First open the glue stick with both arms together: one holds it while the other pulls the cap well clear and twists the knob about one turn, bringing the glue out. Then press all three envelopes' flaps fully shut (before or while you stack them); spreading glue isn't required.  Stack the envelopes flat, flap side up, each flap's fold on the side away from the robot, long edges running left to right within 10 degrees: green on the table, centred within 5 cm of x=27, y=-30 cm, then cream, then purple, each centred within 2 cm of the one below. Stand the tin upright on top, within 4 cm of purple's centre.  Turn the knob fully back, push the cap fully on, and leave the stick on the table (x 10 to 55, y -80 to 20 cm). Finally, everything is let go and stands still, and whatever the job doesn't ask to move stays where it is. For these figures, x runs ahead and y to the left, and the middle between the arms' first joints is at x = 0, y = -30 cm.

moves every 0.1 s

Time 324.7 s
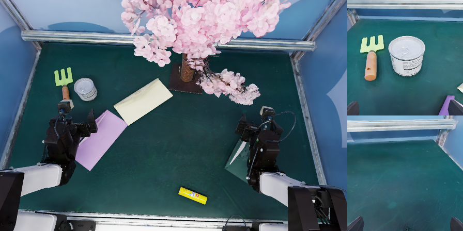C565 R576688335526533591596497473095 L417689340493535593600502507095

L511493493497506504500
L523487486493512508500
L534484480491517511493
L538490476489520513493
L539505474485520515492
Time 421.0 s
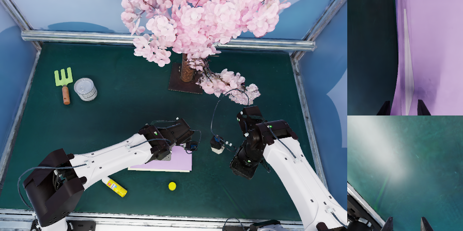C565 R551686286494599490557511582031 L492702313498593537495537407029

L493503481491499499500
L498497482485499497500
L503494483480499496500
L504496484477499497500
L501505482473499499500
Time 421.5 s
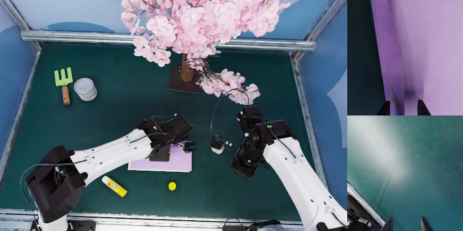C565 R551686286494599490557511582031 L491703309500598520497520402029

L498511479470500500500
L497512478469501501500
L497510480469502500500
L496510481476502501500
L493516479482502503500
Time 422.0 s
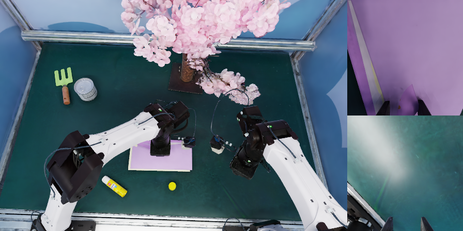C565 R551686286494599490557511582031 L491707308499600492498492400030

L492516480487502504500
L491518480489502505500
L491517480489502505500
L492517480489502505500
L493512481490502504500
L495507482491502503500
L496501483491502502500
L497495484492501501500
L497475484492501501500
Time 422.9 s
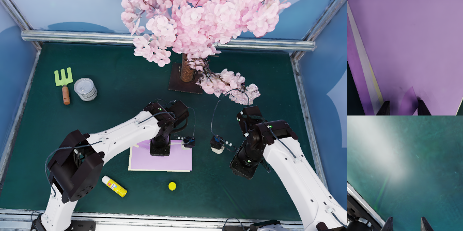C565 R551686286494599490557511582031 L491706307499599490497490401030

L497457485492501501500
L490445494495493500508
L481441500498486500508
L465450500499480500512
L458454502502476499508
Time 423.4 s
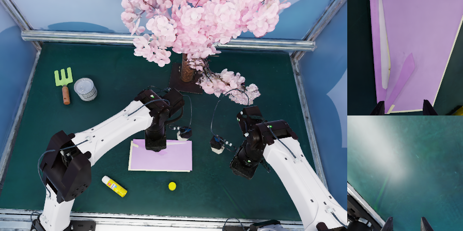C565 R551686286494599490557511582031 L486693310501599488510488401043

L467464499502482499505
L466476496502483499509
L463486496502483500509
L463490496502484500505
L462487504505482498509
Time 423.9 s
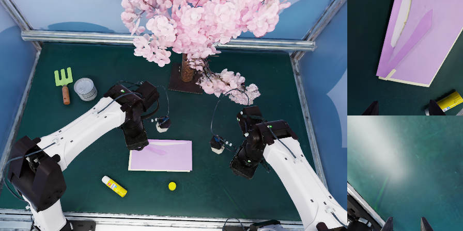C565 R551686286494599490557511582031 L471688310503599489532489406055

L462486507507481497508
L465487504507483497500
L465488509507482498509
L466488515507481498509
L472490514506484498505
